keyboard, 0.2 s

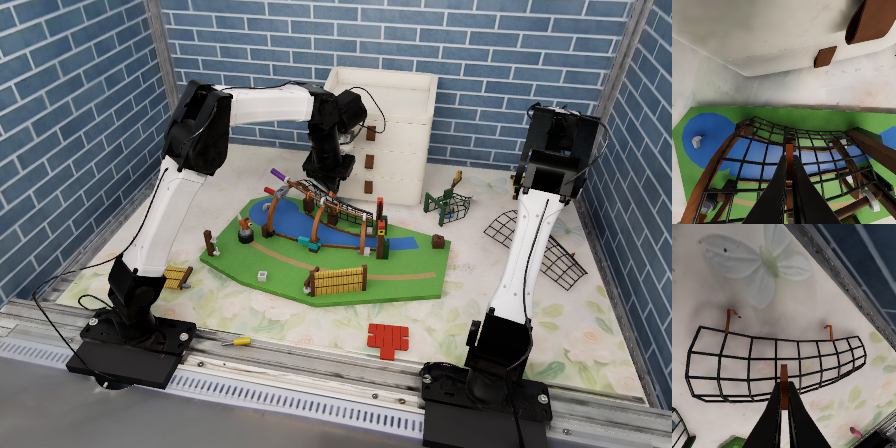R 456 638 817, 16 98 -8, 45 -15 -88, 7. L -5 594 895, 12 96 26, 92 0 -39, 7. Camera 704, 0 62 79, 100 0 0

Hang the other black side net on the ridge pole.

R> a4 r15 s7 k2 j1 x7 L> a1 r2 z15
